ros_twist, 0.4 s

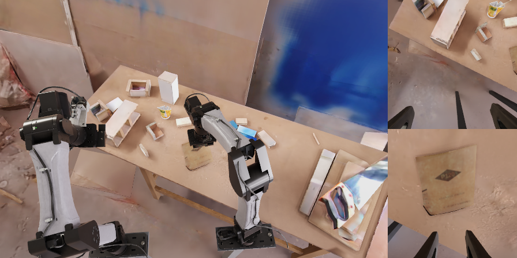R 338 -93 128, 12 1 -99, 12 -99 0, 34. L 272 271 325, 48 0 -88, -1 -100 -1, 92. Camera -151 -45 959, 56 -2 -83, -6 -100 -1

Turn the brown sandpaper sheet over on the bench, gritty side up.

right_twist: {linear: {x: 0.024, y: 0.065, z: -0.076}, angular: {x: -0.04, y: 0.16, z: 0.04}}
right_gripper: {position: 0.034}
left_twist: {linear: {x: 0.000, y: 0.000, z: 0.000}, angular: {x: 0.00, y: 0.00, z: 0.00}}
left_gripper: {position: 0.092}
